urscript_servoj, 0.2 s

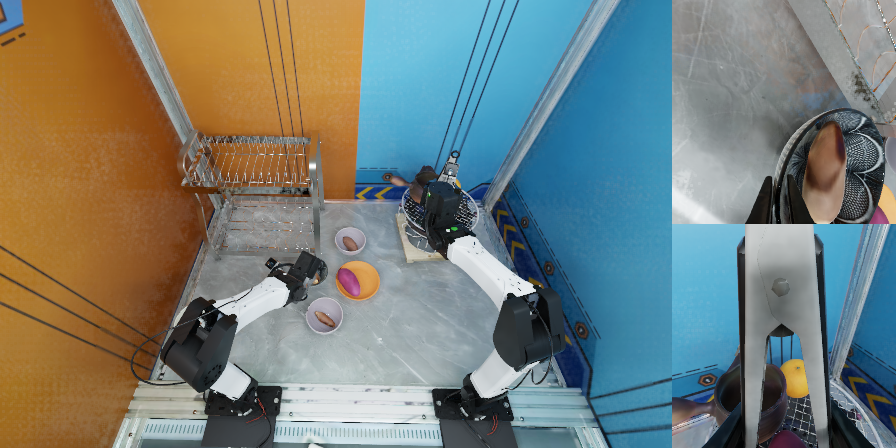R joints 17 97 79 9 40 5, 514 -258 330, 91 -40 -13, -40 -92 4, 51. L joints -31 88 49 -24 -21 -81, 329 182 69, 55 9 -83, 70 -59 39, 10. Camera -115 45 912, 63 2 -77, 2 -100 -1
servoj([0.3030, 1.6911, 1.3730, 0.1484, 0.7012, 0.0852]) # right
rq_move(117) # right
servoj([-0.5367, 1.5430, 0.8617, -0.4192, -0.3740, -1.4141]) # left
rq_move(227) # left

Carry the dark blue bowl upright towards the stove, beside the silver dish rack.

servoj([0.3078, 1.6681, 1.3039, 0.2315, 0.7051, 0.0926]) # right
rq_move(148) # right
servoj([-0.5357, 1.5680, 0.8362, -0.4075, -0.3729, -1.4145]) # left
rq_move(175) # left
